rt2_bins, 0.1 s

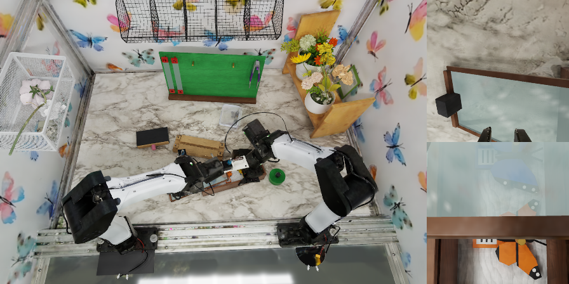R 221 -79 34, -13 48 -87, 97 25 0, 84. L 167 111 60, 22 18 -96, 21 -97 -14, 20. Camera -91 16 901, 45 -1 -89, -3 -100 0

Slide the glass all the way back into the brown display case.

0 128 128 128 128 128 128 53 130 123 128 125 126 127 202
